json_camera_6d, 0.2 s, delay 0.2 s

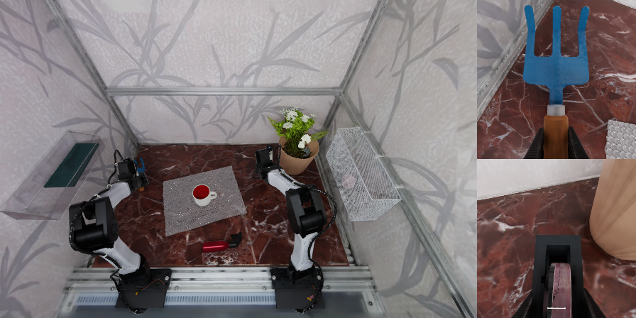R 143 38 1027, 15 -11 98, 98 17 -13, 42. L -506 110 998, -28 2 96, 90 -35 26, 22. Camera 939, 0 -62 -78
{"right": {"position": [0.143, 0.038, 1.027], "rotation": [0.153, -0.980, -0.128, 0.977, 0.170, -0.129], "gripper": 0.042}, "left": {"position": [-0.506, 0.110, 0.998], "rotation": [-0.341, -0.937, -0.082, 0.899, -0.350, 0.263], "gripper": 0.022}}

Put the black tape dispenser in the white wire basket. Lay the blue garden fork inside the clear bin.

{"right": {"position": [0.145, 0.028, 1.011], "rotation": [0.164, -0.975, -0.152, 0.974, 0.184, -0.131], "gripper": 0.000}, "left": {"position": [-0.506, 0.122, 1.003], "rotation": [-0.357, -0.933, -0.040, 0.891, -0.353, 0.284], "gripper": 0.000}}
